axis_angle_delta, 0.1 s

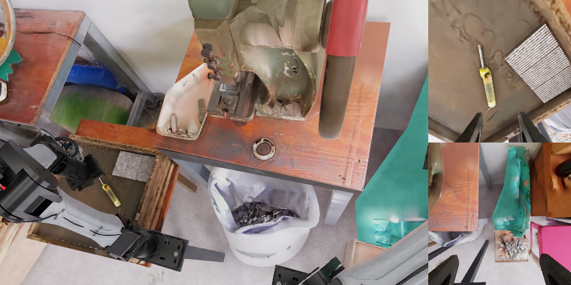R 276 -391 320, 46 -2 -89, -2 -100 1, 92. L 152 483 -25, 6 5 -100, 75 -66 1, 41. Camera 43 -188 870, 29 32 -90, 25 -93 -25

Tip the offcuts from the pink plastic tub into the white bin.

right position: 0.0 0.0 0.0; rotation: -0.31 -0.94 0.12 0.1
left position: 4.6 -2.9 3.4; rotation: 0.23 -0.69 -0.69 11.1; gripper: 3.6
